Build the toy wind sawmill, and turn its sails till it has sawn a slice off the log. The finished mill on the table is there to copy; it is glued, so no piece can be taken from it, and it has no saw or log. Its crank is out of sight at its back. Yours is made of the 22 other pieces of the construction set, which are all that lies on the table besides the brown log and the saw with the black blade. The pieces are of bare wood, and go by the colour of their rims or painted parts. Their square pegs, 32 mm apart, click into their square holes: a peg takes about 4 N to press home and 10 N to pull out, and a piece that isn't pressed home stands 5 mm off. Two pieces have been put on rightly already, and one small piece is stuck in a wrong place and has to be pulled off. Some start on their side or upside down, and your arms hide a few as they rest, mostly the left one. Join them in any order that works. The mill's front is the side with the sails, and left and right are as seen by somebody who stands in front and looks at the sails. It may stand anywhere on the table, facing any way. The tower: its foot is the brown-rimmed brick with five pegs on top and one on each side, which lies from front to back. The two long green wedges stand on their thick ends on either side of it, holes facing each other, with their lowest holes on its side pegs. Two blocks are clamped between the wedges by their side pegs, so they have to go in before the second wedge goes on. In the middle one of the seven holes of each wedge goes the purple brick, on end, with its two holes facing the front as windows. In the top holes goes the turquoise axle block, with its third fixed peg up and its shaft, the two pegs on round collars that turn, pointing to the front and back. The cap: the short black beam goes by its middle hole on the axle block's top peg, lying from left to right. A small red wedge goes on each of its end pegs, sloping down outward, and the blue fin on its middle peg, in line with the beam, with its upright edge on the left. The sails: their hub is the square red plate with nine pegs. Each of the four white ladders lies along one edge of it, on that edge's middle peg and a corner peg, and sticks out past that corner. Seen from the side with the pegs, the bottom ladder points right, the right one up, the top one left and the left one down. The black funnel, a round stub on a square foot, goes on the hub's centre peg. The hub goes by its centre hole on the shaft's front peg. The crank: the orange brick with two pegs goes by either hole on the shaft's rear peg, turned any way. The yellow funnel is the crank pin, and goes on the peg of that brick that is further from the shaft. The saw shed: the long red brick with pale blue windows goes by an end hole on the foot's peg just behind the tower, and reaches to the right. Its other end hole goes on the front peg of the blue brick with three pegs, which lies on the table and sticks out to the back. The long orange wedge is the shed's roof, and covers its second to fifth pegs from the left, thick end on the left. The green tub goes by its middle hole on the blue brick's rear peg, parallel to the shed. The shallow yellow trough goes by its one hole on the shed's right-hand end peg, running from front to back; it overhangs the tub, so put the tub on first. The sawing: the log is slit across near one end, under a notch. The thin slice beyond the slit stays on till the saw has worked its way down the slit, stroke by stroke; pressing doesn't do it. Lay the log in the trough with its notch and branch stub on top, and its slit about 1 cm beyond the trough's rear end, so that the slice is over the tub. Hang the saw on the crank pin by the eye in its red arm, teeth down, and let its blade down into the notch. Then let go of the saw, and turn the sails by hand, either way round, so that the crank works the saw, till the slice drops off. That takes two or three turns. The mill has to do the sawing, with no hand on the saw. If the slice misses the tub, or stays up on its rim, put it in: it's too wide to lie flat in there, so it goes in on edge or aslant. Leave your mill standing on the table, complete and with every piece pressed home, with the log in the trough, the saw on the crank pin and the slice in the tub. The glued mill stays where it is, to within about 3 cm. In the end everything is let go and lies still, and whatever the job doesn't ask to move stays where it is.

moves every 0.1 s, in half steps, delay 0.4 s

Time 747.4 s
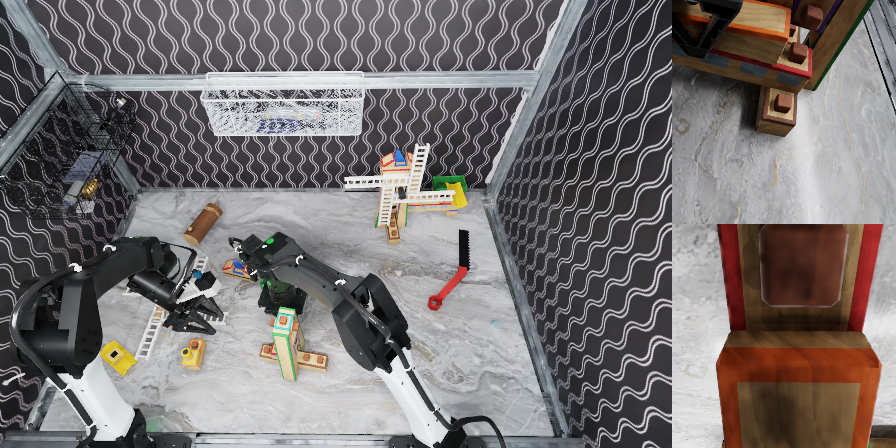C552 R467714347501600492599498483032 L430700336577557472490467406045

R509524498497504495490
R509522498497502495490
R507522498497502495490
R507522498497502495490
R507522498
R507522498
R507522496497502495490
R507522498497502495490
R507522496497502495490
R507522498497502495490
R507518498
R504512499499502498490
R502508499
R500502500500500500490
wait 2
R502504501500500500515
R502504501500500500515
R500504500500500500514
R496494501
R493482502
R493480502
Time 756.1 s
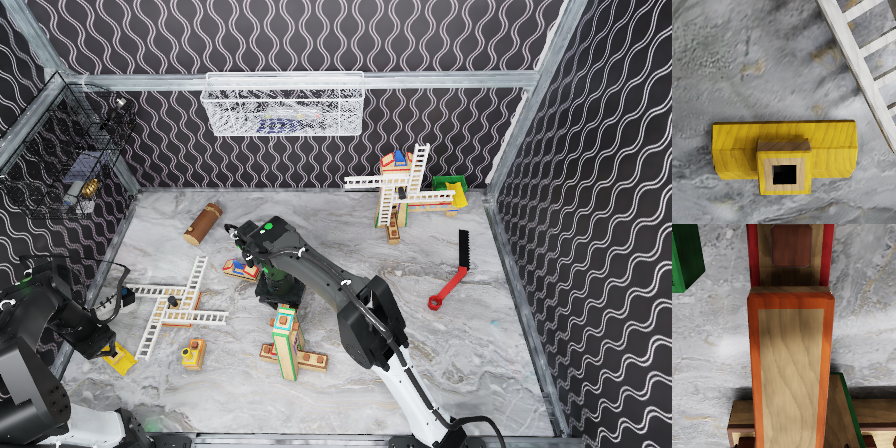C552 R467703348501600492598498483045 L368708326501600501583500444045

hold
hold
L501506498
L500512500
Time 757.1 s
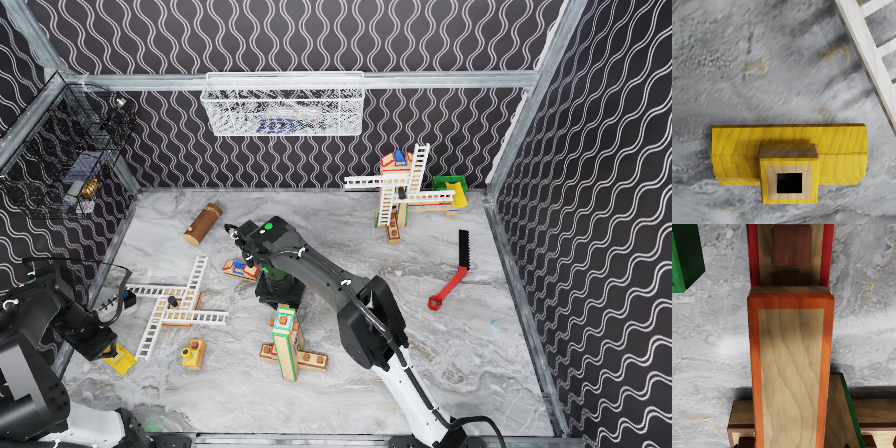C552 R467703348501600492598498483045 L367711326500600500583500444045

L497520503
L497518503
L497518505
L497518503
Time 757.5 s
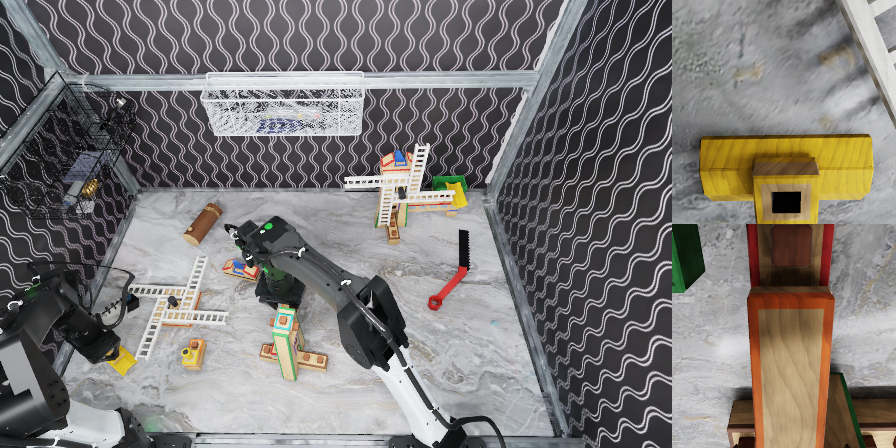C552 R467703348501600492598498483045 L368714326500600500583500444045

L497512503
L497512503
L497514503
L498514501
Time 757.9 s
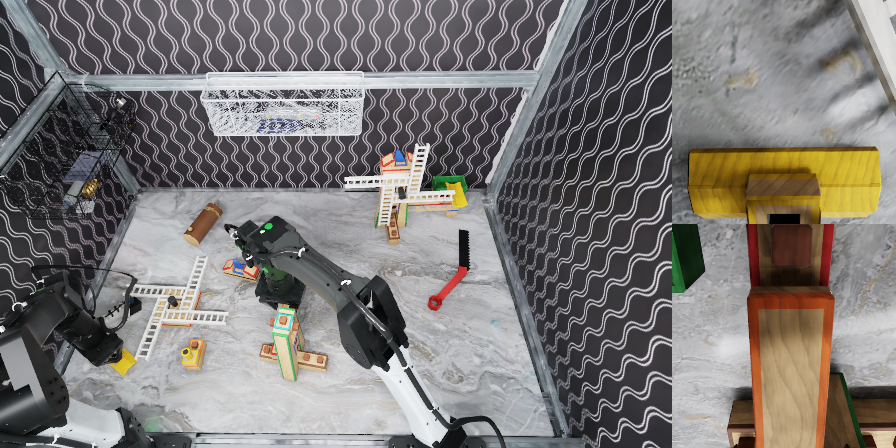C552 R467703348501600492598498483045 L368718325500600500583500444045

L498512501
L497508503
L497504503
hold
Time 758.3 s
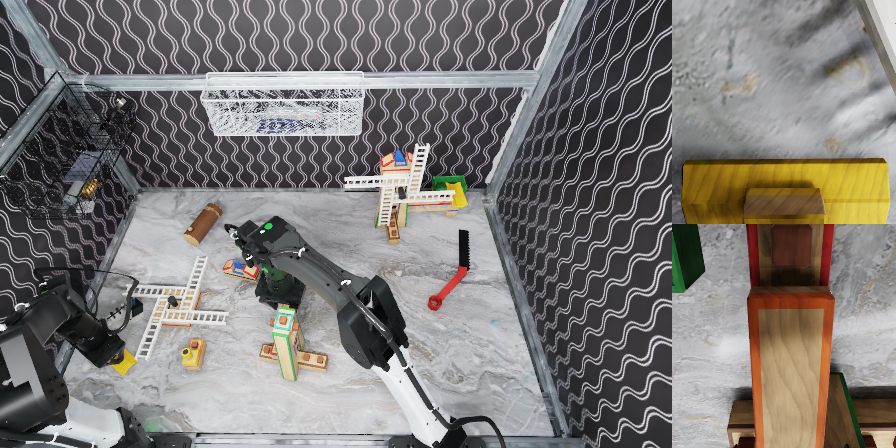C552 R467703348501600492598498483045 L368720325500600501583501444045

hold
hold
L500502500498500499460
L500502500498502499460
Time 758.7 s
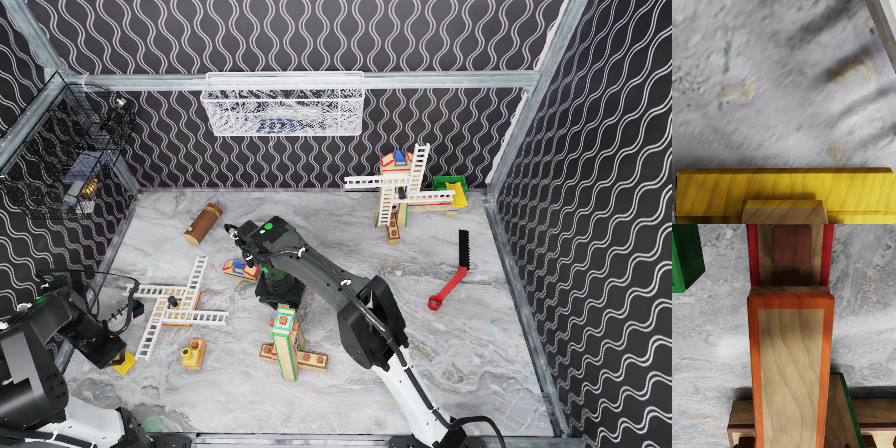C552 R467703348501600492598498483045 L368721325500600501583501445045

L502500501500502500470
L500500500500502500470
L502500501500500500470
hold
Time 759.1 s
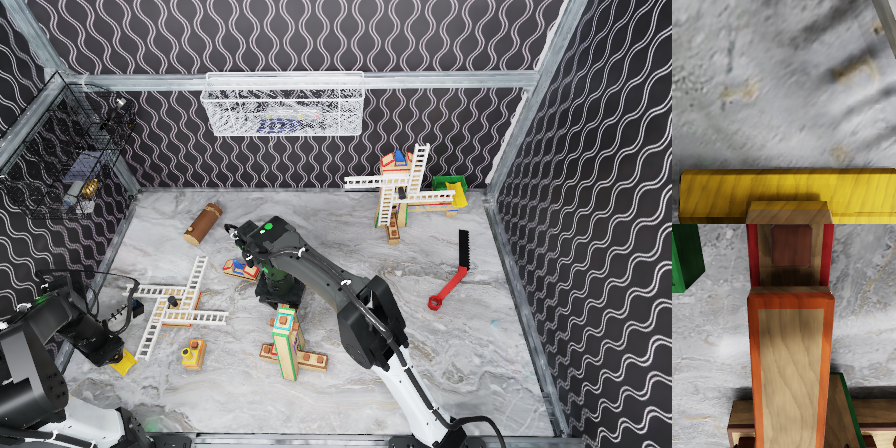C552 R467703348501600492598498483045 L367722325499600501583501445031

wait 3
R499476502
R499454504
R495430503500498516500
R496424499499498527500
R501420488496494536524
R499400489502492548524
R490382489510490556514
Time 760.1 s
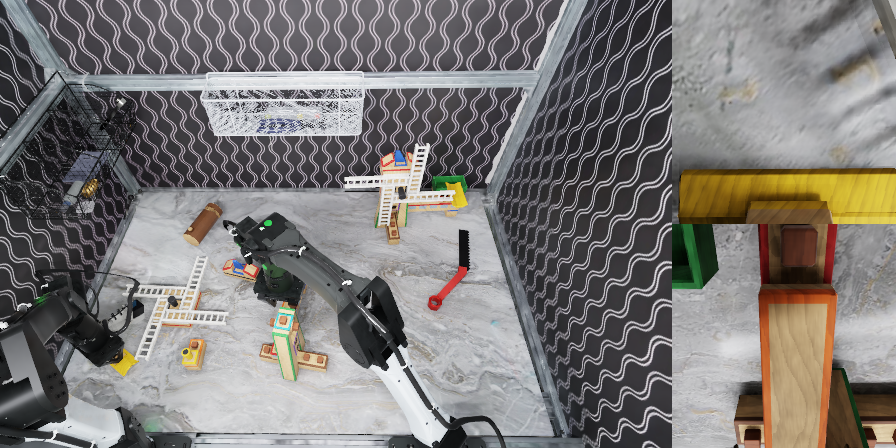C552 R466701348500600493598499483045 L367722325499600501583501445031

R484378491514488562500
R480384490516484562500
R480392490516482562500
R482396489517482560500
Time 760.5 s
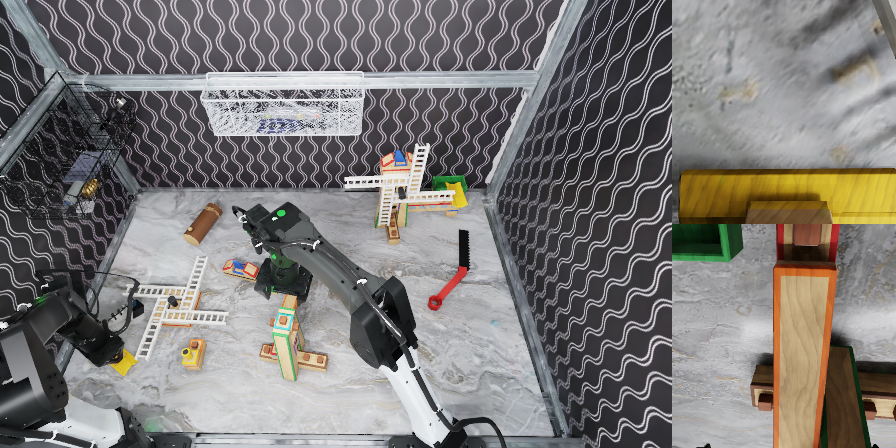C552 R467691348486599491598513483069 L367722325499600501583501445031

R485394488519480561500
R485390486521478561500
R488388484523476562500
R488390482525474563500
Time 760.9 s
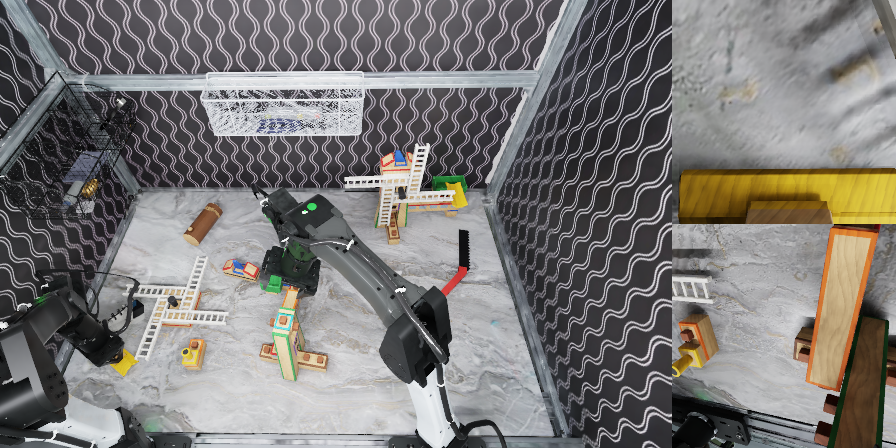C552 R468676345461592494592538489069 L367722325499600501583501445031

R491392479525474561500
R493394480527472561500
R494394478527470561500
R497398479529470562500
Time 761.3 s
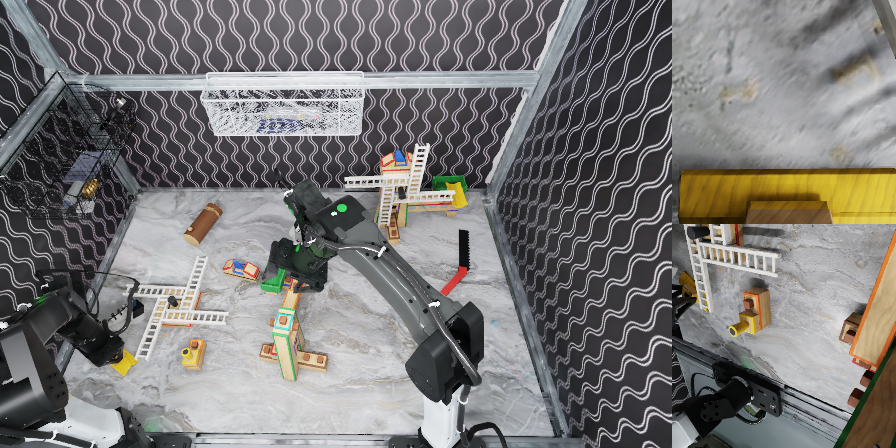C552 R468663343441580495580559498069 L367722325499600501583501445031

R500400477529468562500
R502402476532468560500
R505400474533468561500
R507404473533468556500
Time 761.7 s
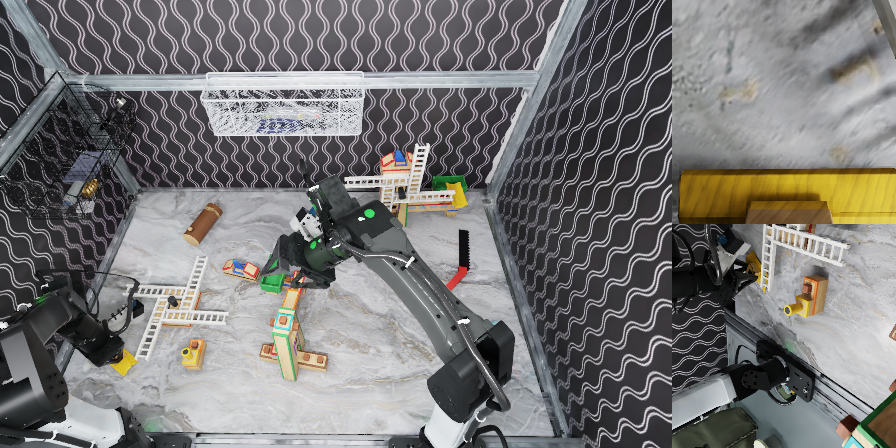C552 R470654340426567494566575508069 L367722325499600501583501445031

R508408471532470552500
R497424472528476543500
R485442471524480533500
R485452477520486524500 L500484500
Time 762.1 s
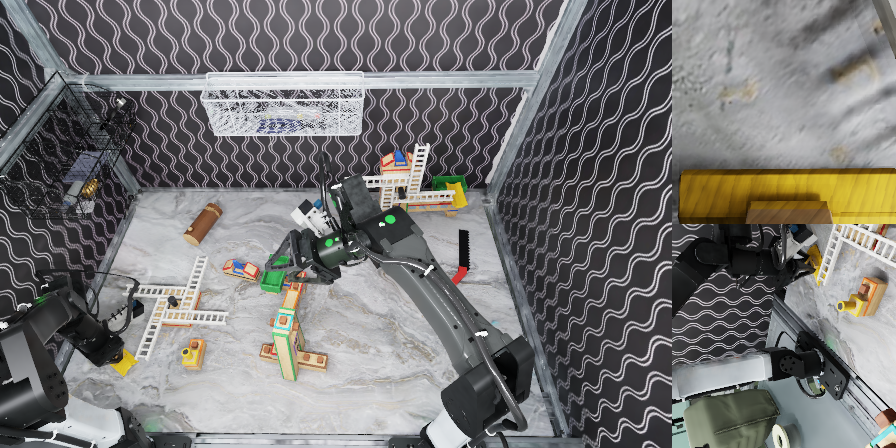C552 R472645338413548490546587520069 L367722325499600501583501445031

R492456485518490519500 L500468500
R494460484512492516500 L500452506
R496464482511492513500 L501436513504500501490
R498466483509492513500 L498434531513500506490
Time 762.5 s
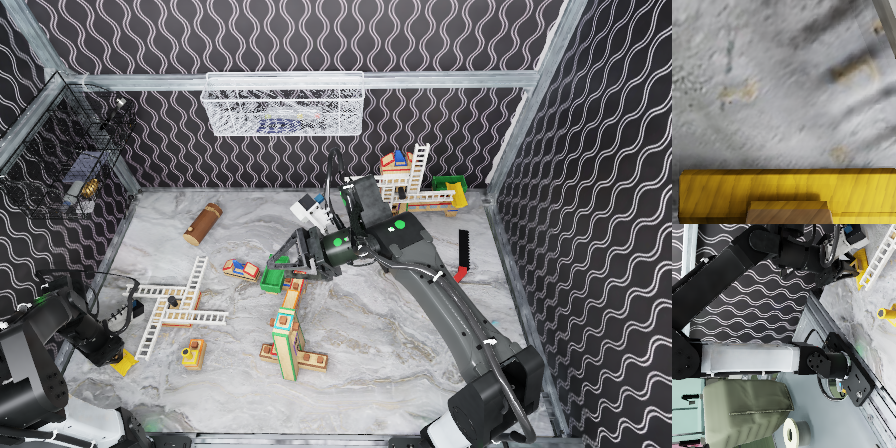C552 R472638336407533486528591531069 L367722325499600501583501445031

R498466483509492513500 L504442540517502505490
R498468485510494511500 L508450546519502505490
R499478489506496508500 L509452552522500504490
R499490496 L512444563528500503490
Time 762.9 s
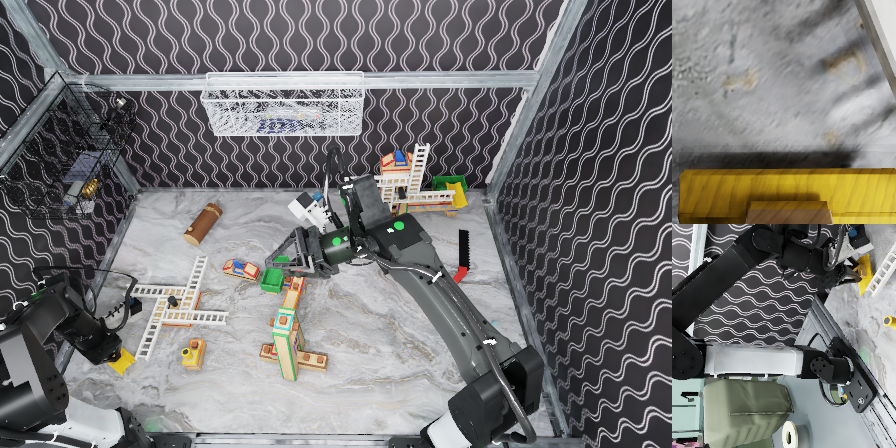C552 R472637336406531486525591534069 L367717326500600500584500445031

L515436574534500503490
R499506504 L520426586541500501490
R499508504 L525422592544500499490
R499506504 L522424589542500499490
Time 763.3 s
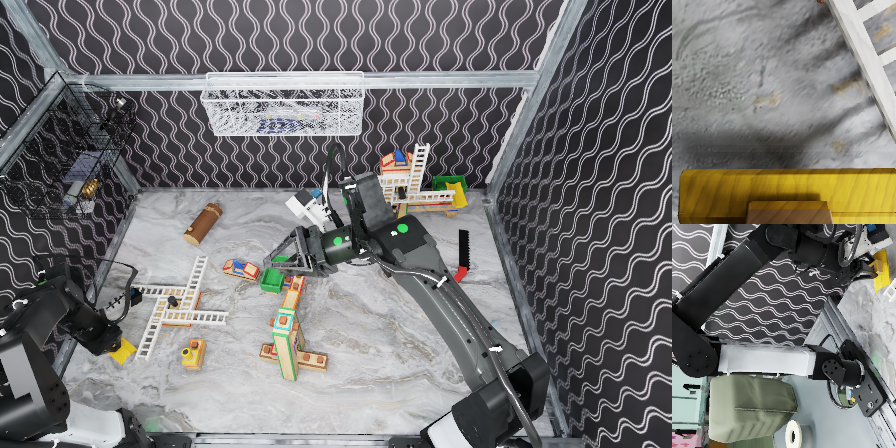C552 R472633333405527484520590538069 L368713329497600505583505445031

R499506504 L526420588544502499490
R499506504 L531414587544502497490
R499504504 L536408588549502496490
R499504504 L525420575540502496490
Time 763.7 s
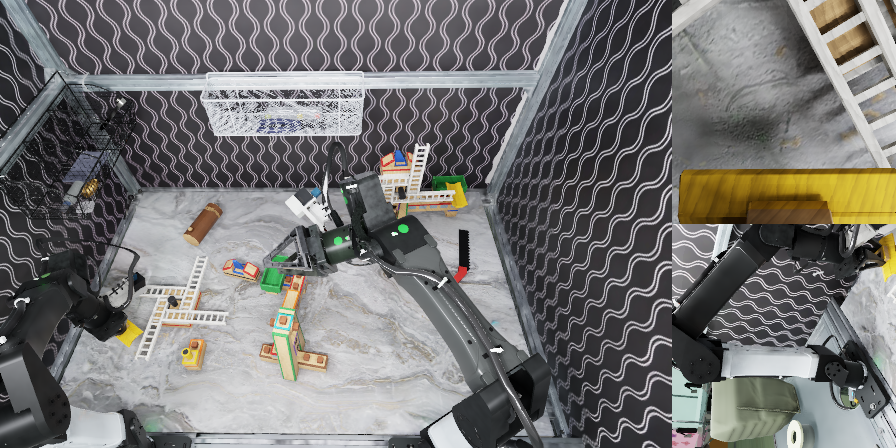C552 R472632333405526484518590538069 L372706338497598519583513446031

R499504502 L528418572541502494490
R499504502 L533412571541504492490
R499504502 L543400578548506492490
R499504502 L534408567543504495490
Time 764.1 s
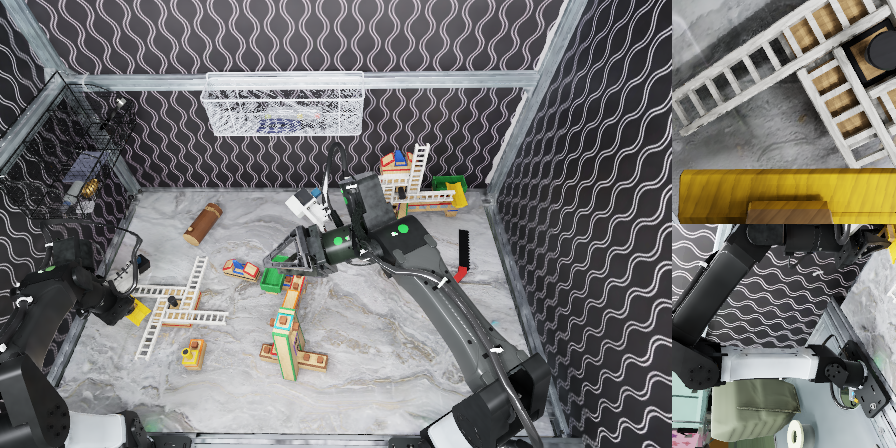C552 R472632333405526484518591538069 L377700346498595531582519447031

R499504502 L538406566543506493490
R499504502 L544404568544506491490
R499504502 L554398570549508488490
R499504502 L561390572553510487490
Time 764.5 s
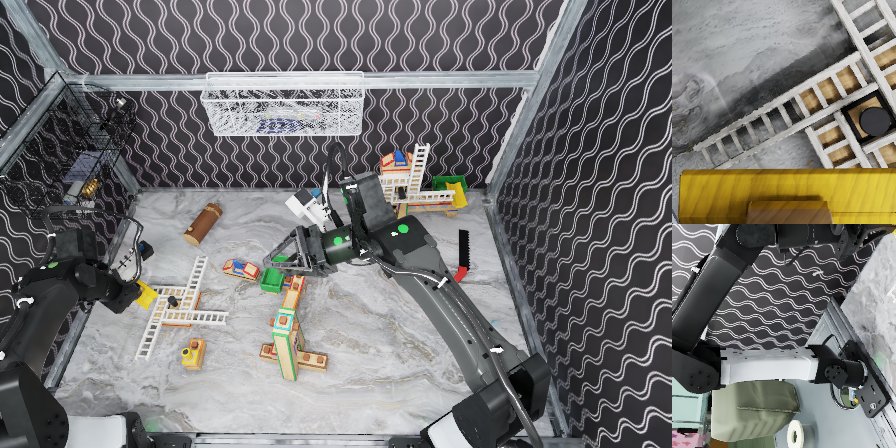C552 R472632333405526484518591538069 L382693354501590544583524449031

R499504502 L564386569556510484490
R499504502 L562390564552510485490
L565390559553512481490
L570392554551514479490
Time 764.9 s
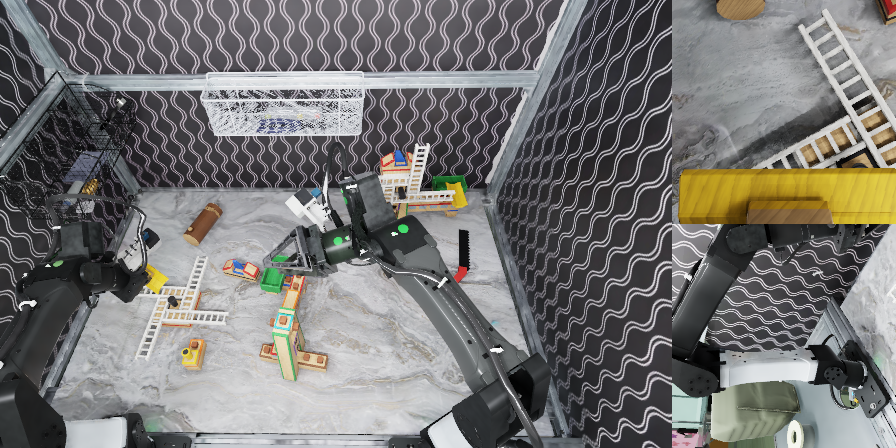C552 R472632333405526484519591538069 L389686360506583555582527450031

L566398547549514480490
L572400540549516480490
L576404533549516478490
L569410527545516479490
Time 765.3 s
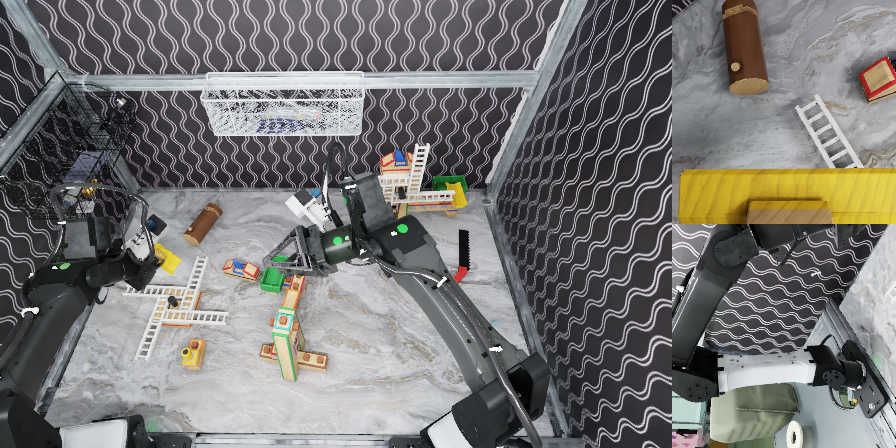C552 R472633333405527484519591538069 L398677366514572568582529451031

L573404522546518477490
L576398518548518474490
L569406514544518476490
L573404505544520475490
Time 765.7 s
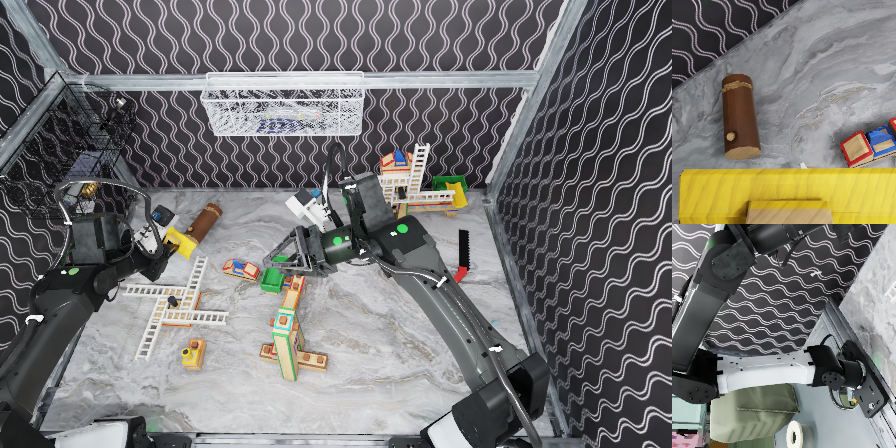C552 R472633333405527484519591538069 L407671370524561576582529451031

L575398499547522473490
L567406497544520476490
L570402488544522475490
L571398482547524471490
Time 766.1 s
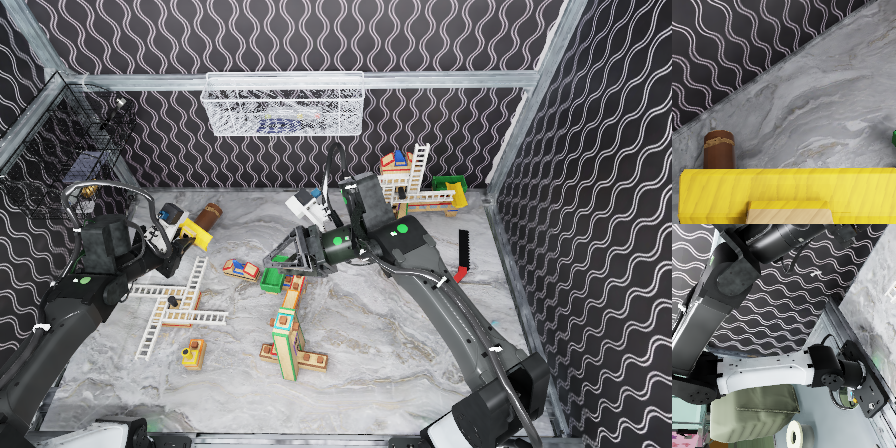C552 R472633333405527484519591538069 L417665371535548581581527448031

L561406481542522476490
L564404471543524472490
L568400464545526471490
L557410466540524474490
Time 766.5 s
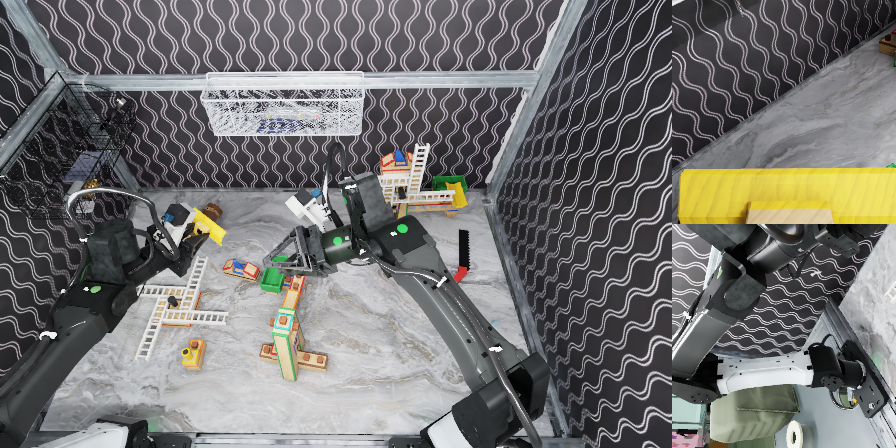C552 R472633333405527484519591538069 L428660370548532582579524444031

L558406455540526474490
L558402447543528470490
L551412449538524473490
L550414439538528473490
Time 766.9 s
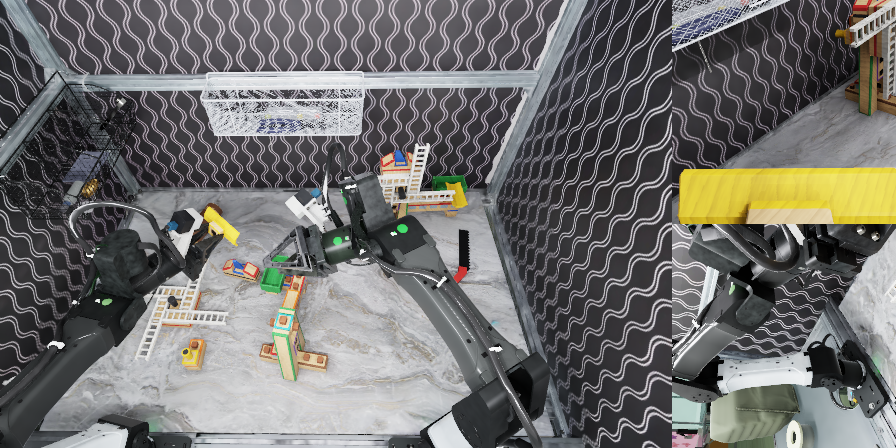C552 R472633333405527484519591538069 L438655366559518579576521438031

L545410431541528472490
L538418436538526475490
L536420427538528473490
L530420425536526472490
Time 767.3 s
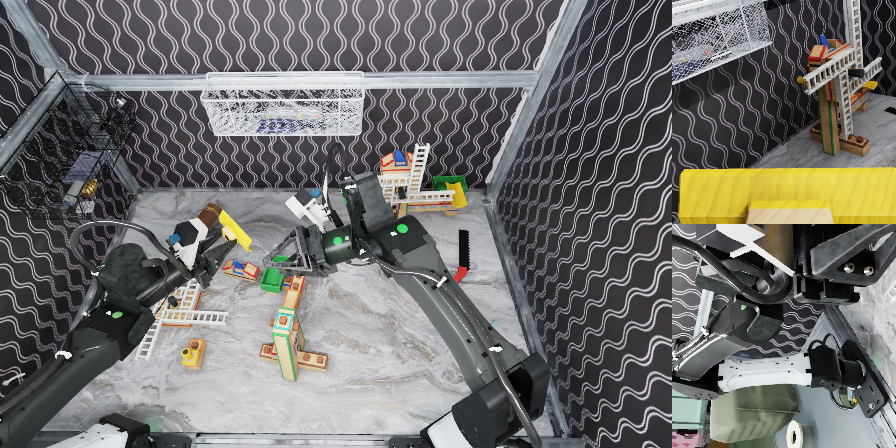C552 R472633333405527484519591538069 L445652361568506573571519432031

L528428427534524474490
L522428431533522476490
L514430440531520477490
L509438444528518481490
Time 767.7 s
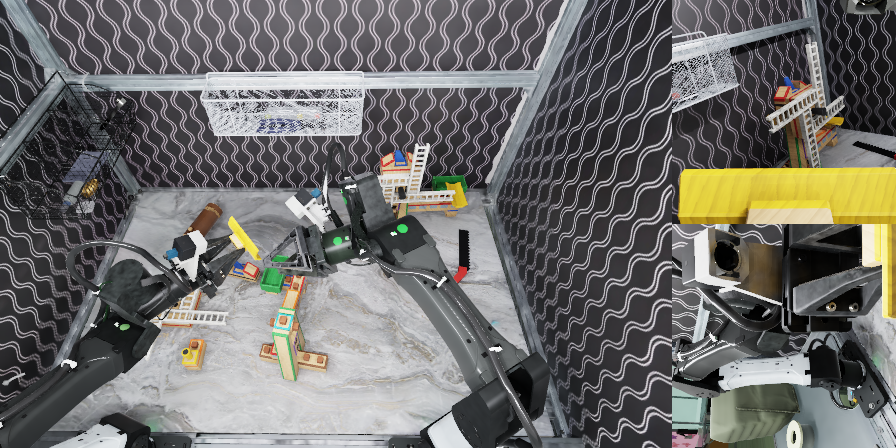C552 R472633333405527484519591538069 L451648354576493564564519426031

L506442448527514483490
L503446457524512486490
L502450461522510487490
L501452465520508487490
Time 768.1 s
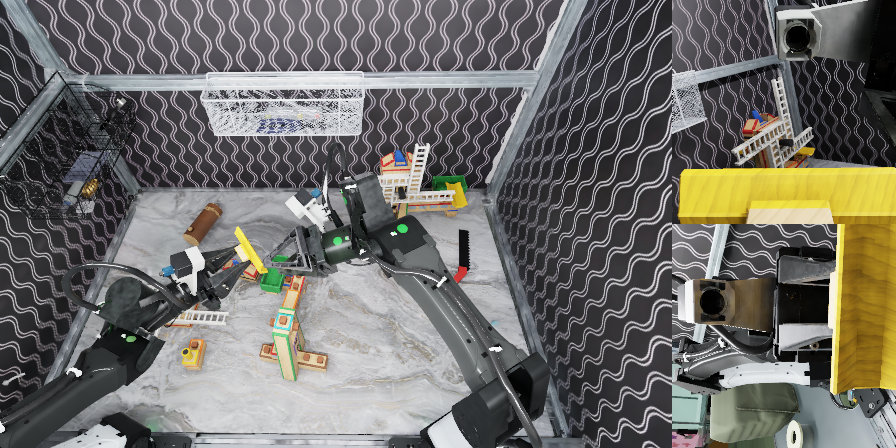C552 R472633333405527484519591538069 L456645345582481554557518420031

L502458463520508489490
L502458463520508489490
L499458465520508489490
L500458471520506489490
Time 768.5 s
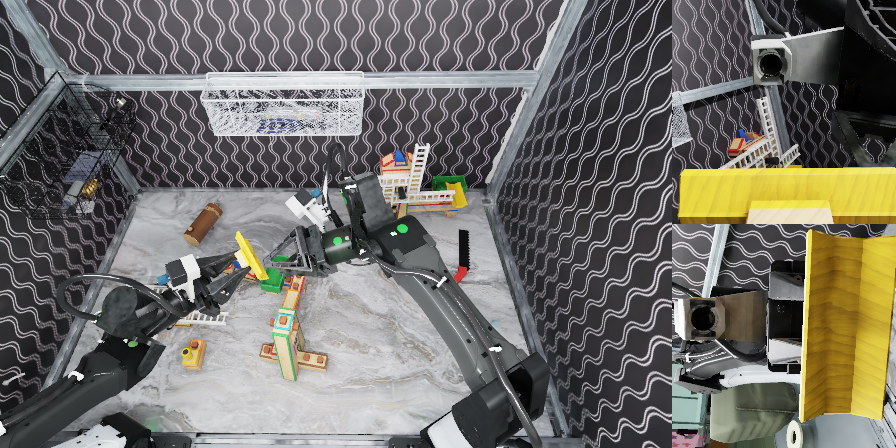C552 R472633333405527484519591538069 L457643341584475549554519418031

L498460477517504490490
L497460481517504492490
L496464482515502492490
L496466482514502493490
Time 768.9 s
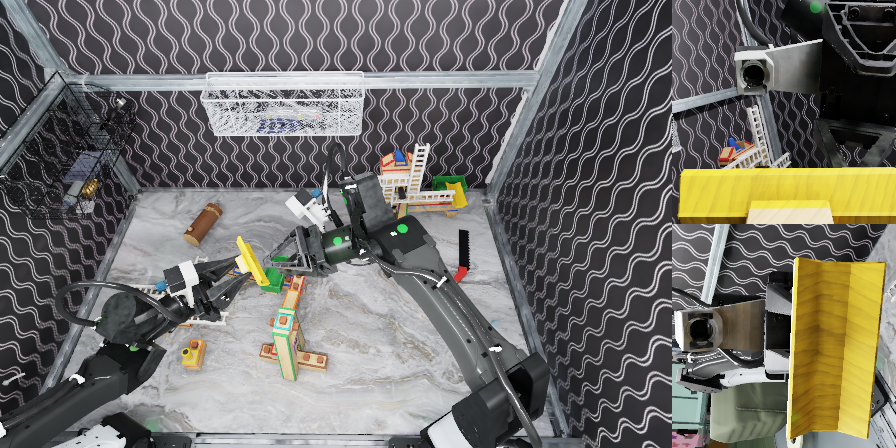C552 R472633333405527484519591538069 L458643338585472546551520416031

L496466484514502493490
L495470486514502495490
L496476491509502496490
L499484496507500498490
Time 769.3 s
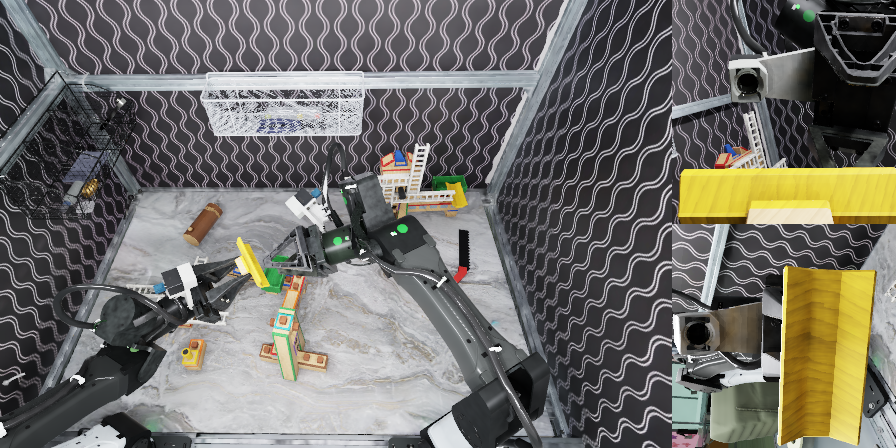C552 R472633333405527484519591538069 L458642337585471544550520416031

L499490498
L499492502
L499494502
L499496502
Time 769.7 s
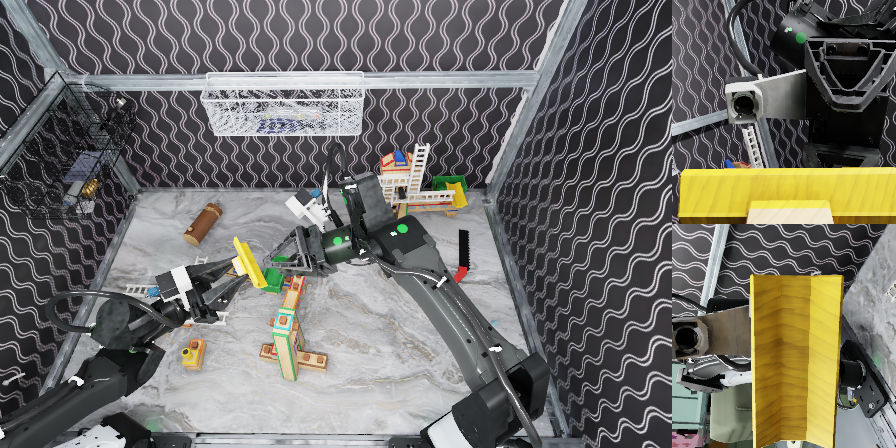C552 R472633333405527484519591538069 L458639335585467541550523417031

L499496502
L499496502
L499496502
hold
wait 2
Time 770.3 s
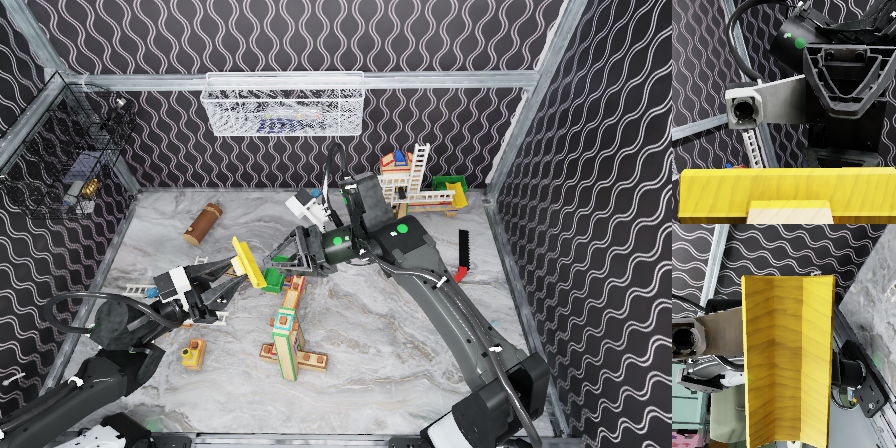C552 R472633333405527484519591538069 L458639335585466541550524417031

hold
R494500498
R486500496502502501500
R479502494
R475500493
R474494495506504502500
R476490498507504504500
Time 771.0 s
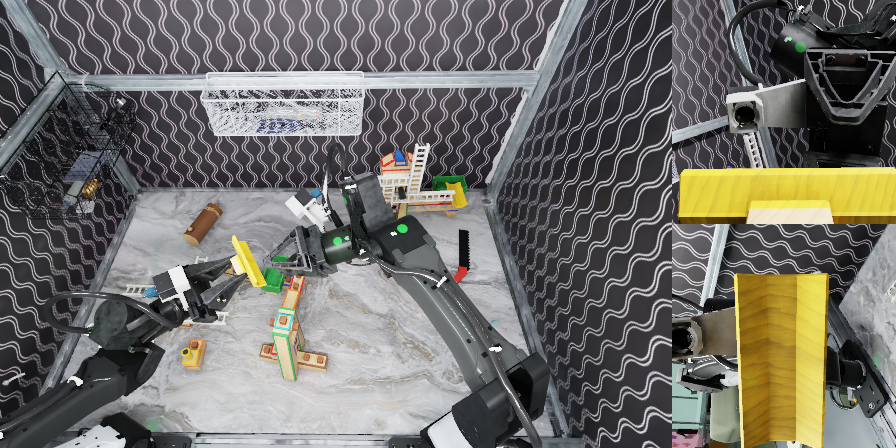C552 R471633333405527484519591538069 L458638335585465541550524417031

R478488498507504504500
R477488500507504504500
R485484500507504504500
R485486502507504504500
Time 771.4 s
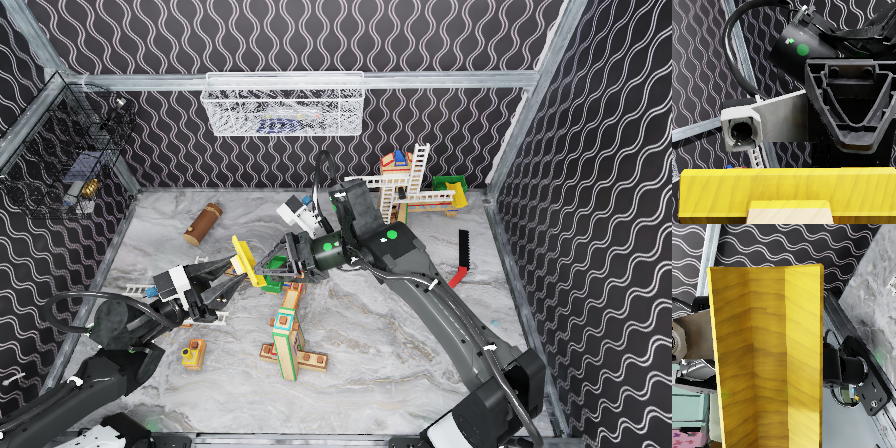C552 R467636332406528482520591536069 L458638335584466541550524417031

R487490503507504504500
R487492501505504503500
R487492501505502503500
R487490501505502503500
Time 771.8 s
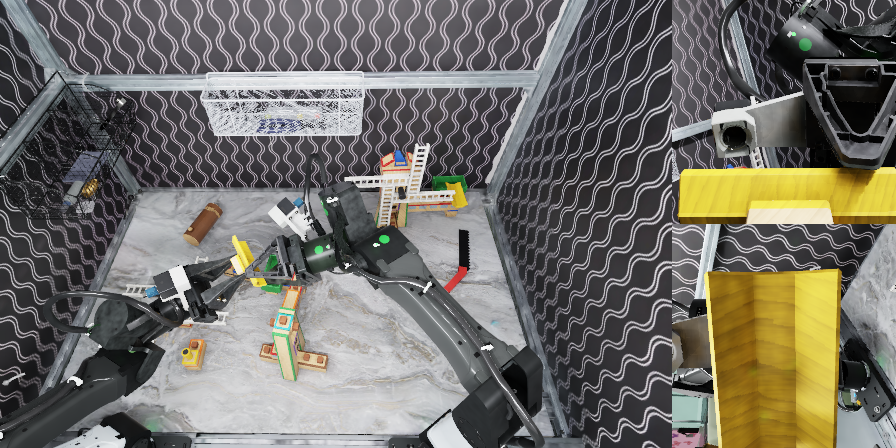C552 R464636331406528483520591537069 L458638335584466541550524417031

R487488501505502503500
R489490503505502503500
R491490504505502503500
R494492507505504503500
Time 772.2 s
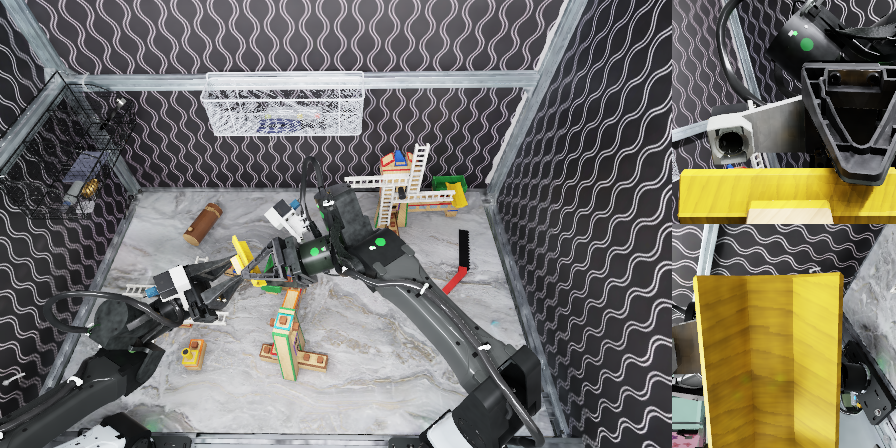C552 R463637330406528483521591536069 L458638335584466541550524417031

R495492505
R497494505
R497492503
R497490503
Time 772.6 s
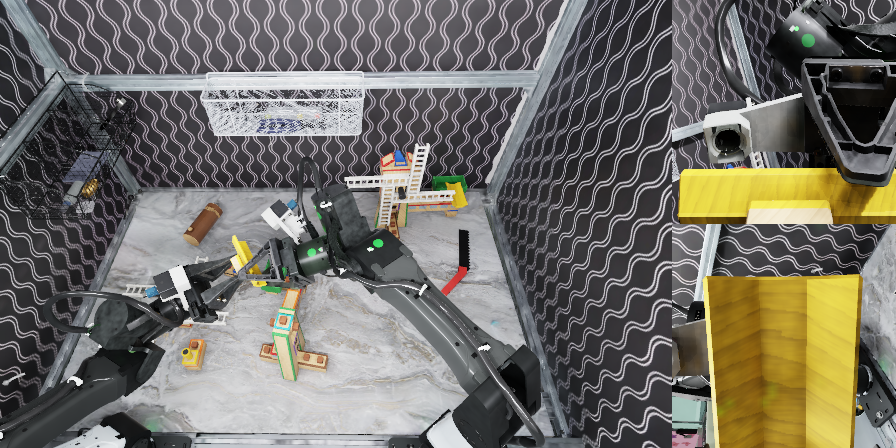C552 R461637330405528483520591537069 L458638335584466541550524417031

R499492502
R500494500
R501494498
R501496498
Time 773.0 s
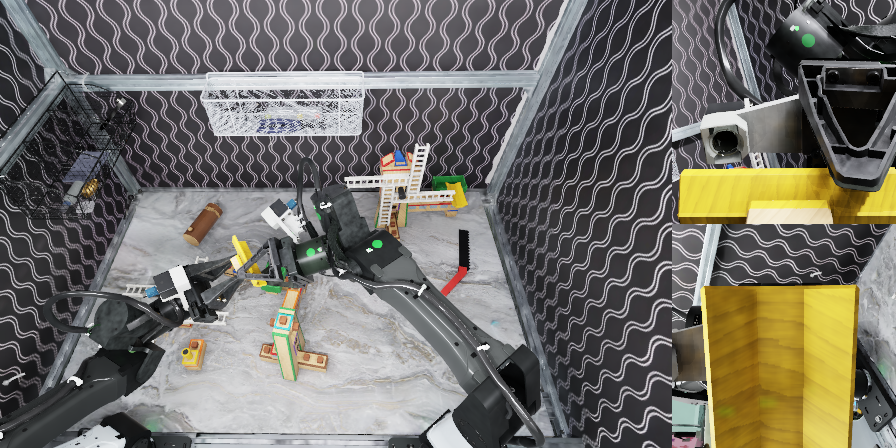C552 R461637330405527484520590538069 L458638335584466541550524417031

R502496499
R502496499
R502496499
R502496499
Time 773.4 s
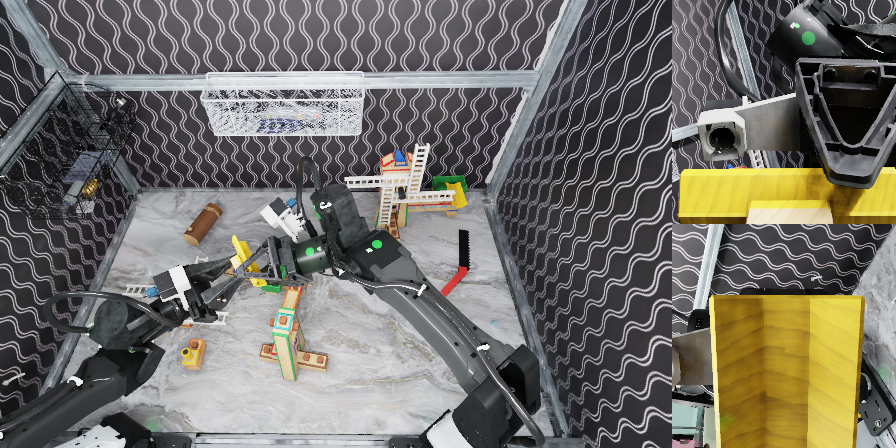C552 R461636331405527485520590538069 L458638335584466541550524417031

R503498497
R502498499
R502498499
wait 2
R501500498500500500460
R501500498500500500460
R501500498500500500460
R500500500500500500460
R500500500498500499460
R500500500500500500460
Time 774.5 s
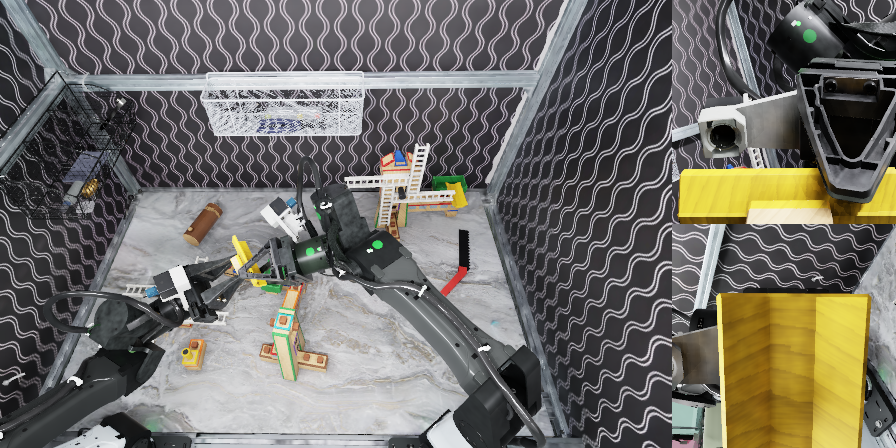C552 R461636331405527485519590539052 L458638335584466541550524417031

hold
hold
hold
hold
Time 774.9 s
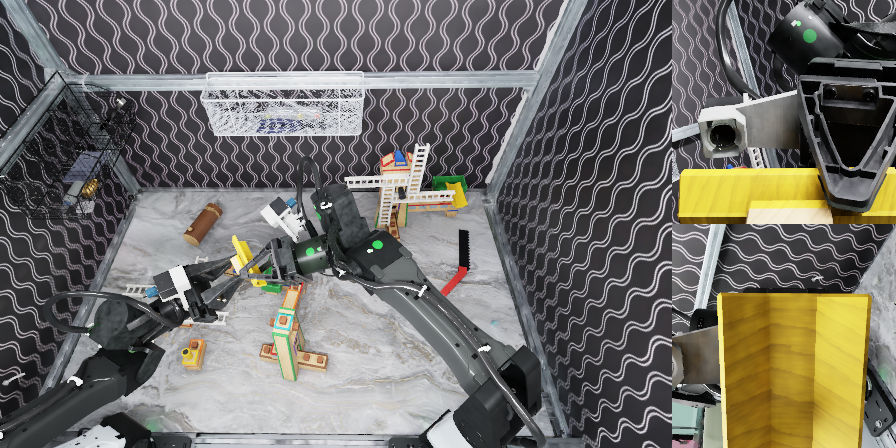C552 R461636331405527485519590539043 L458638335584466541550524417031

L500500500500500500516
L500500500500500500516
L500500500500500500515
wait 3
L497502497
L493504494500502500500
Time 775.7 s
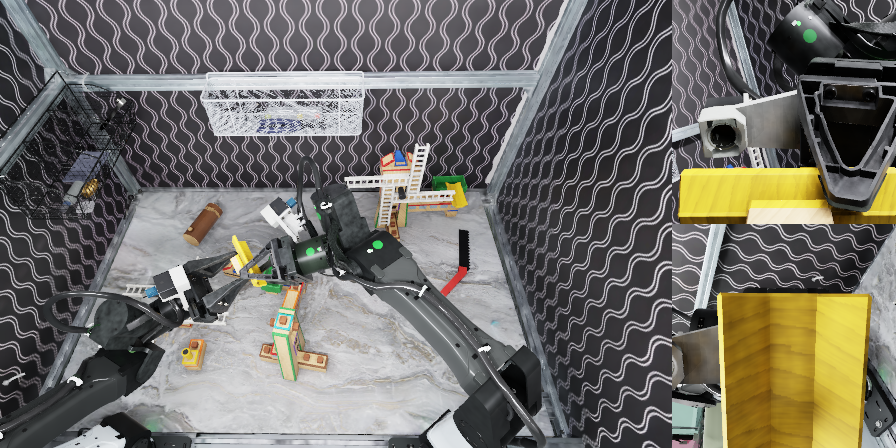C552 R461636331405527485519590539043 L458638335584466541550524417046

L482510489
L477518486
L475524485
L479530484494504500500
L483530485491506502500
L485532486491506502500
L489528489491506502500
